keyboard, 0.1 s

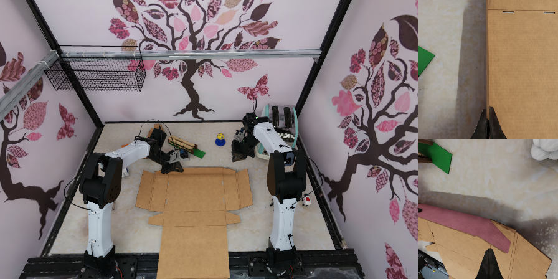R 115 773 551, -42 91 -1, 91 42 2, 0. L -130 830 531, 65 76 0, 2 -2 -100, 3. Camera 879, 0 76 65, 100 0 0

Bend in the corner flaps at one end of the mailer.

L> d1 f1 x3
